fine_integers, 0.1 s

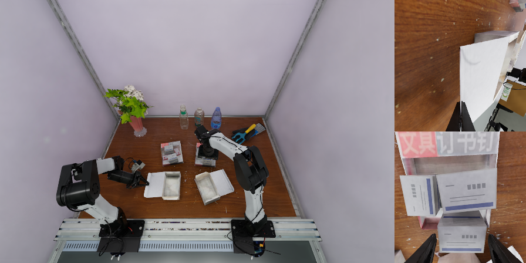R 353 -109 80, 15 -2 -99, -14 -99 0, 66. L 206 230 48, -2 -77 -64, 1 -64 77, 1. Camera -120 -47 889, 64 0 -77, 0 -100 0
35285,-10930,8018,31152,-2167,2385,6572,20590,22961,4845,22698,14,-217,100

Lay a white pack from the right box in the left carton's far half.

35468,-10920,7548,31121,-2297,2453,6456,20590,22961,4845,22713,6,-213,0
